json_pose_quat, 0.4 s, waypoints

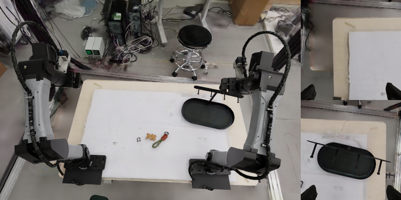R 277 -351 306, 48 0 -88, 3 -100 2, 93. L 280 351 297, 46 -1 -89, -1 -100 1, 93. Camera -159 -2 933, 50 0 -87, 3 -100 2
{"right": {"position": [0.277, -0.351, 0.306], "rotation": [0.004, 0.968, 0.017, 0.249], "gripper": 0.093}, "left": {"position": [0.280, 0.351, 0.297], "rotation": [0.004, 0.972, -0.004, 0.236], "gripper": 0.093}}

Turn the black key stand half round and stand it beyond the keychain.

{"right": {"position": [0.264, -0.336, 0.288], "rotation": [0.015, 0.973, 0.090, 0.212], "gripper": 0.079}}
